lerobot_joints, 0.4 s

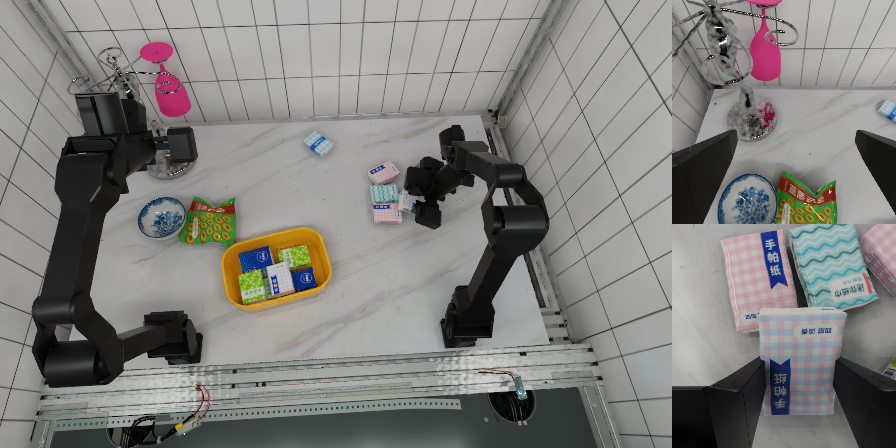R joints -3 104 63 -43 -22 -79, 332 -255 37, 10 36 -93, 97 -23 1, 40. L joints 0 69 74 -43 -1 0, 351 306 306, 79 1 -62, 1 -100 -1, 86. Camera -169 -16 893, 47 -3 -88, -6 -100 0
{"right_j1.pos": -2.7, "right_j2.pos": 104.1, "right_j3.pos": 62.8, "right_j4.pos": -43.3, "right_j5.pos": -21.8, "right_j6.pos": -78.5, "right_grip.pos": 46, "left_j1.pos": -0.2, "left_j2.pos": 68.5, "left_j3.pos": 73.6, "left_j4.pos": -43.3, "left_j5.pos": -1.1, "left_j6.pos": 0.0, "left_grip.pos": 100}

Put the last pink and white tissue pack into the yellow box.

{"right_j1.pos": 12.5, "right_j2.pos": 89.8, "right_j3.pos": 60.9, "right_j4.pos": -50.4, "right_j5.pos": -15.8, "right_j6.pos": -50.1, "right_grip.pos": 40, "left_j1.pos": -0.2, "left_j2.pos": 68.5, "left_j3.pos": 73.6, "left_j4.pos": -43.3, "left_j5.pos": -1.1, "left_j6.pos": 0.0, "left_grip.pos": 100}
